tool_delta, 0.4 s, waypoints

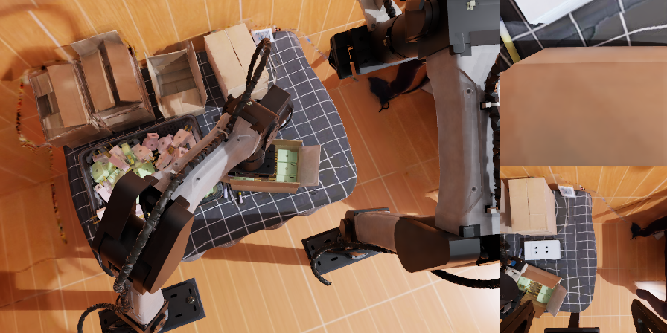R 180 499 362, -15 88 45, 95 0 32, 93. L -4 748 232, -2 100 -4, 100 2 -7, 41. Camera 808, 0 95 31, 100 0 0

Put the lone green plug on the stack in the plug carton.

R500500500 L508472455476507501499
